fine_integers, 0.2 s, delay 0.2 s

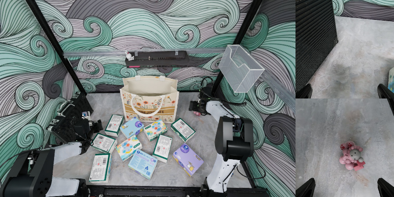R 481 -366 99, 51 -13 -85, -27 -96 -2, 94. L 377 352 96, 85 24 -47, 26 -96 -2, 94. Camera -65 -48 802, 68 4 -73, 2 -100 -4
48128,-36616,9909,29333,-4141,8469,9380,37748,35169,9565,-25473,-3235,-15224,9380

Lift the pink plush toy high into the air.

48481,-37531,9143,29330,-4637,7565,9380,37751,35170,9571,-25471,-3235,-15227,9380
